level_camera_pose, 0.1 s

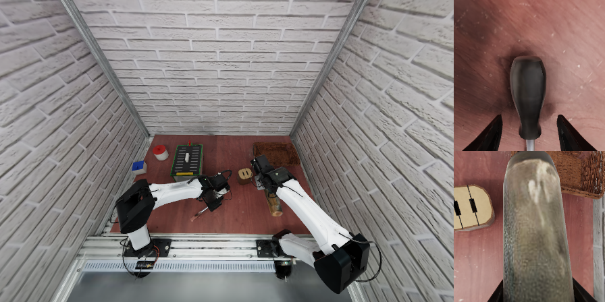R 210 633 321, 27 85 46, 94 -34 7, 61. L -68 785 258, 8 100 5, 58 -1 -81, 61. Camera 810, 1 78 62, 100 -1 0
R553658330527585546594466507061 L483696315508600505558499419061

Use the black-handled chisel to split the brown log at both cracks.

R554651333532578554593463499020 L483698314507600505559500419062
